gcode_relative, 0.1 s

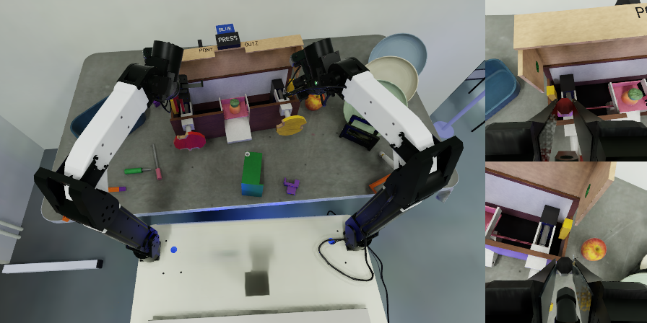R 412 -173 219, 62 8 -78, 32 -93 16, 18. L 396 201 252, 66 6 -74, 6 -100 -3, 18. Camera -150 31 819, 47 -1 -88, -5 -100 -1

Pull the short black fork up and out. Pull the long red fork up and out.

T1 G91 G1 X-9.5 Y-9.2 Z-3.2 A-2.4 B1.7 C1.9 S0.0
T2 G91 G1 X-3.3 Y2.7 Z2.7 A1.2 B2.4 C-2.1 S0.0
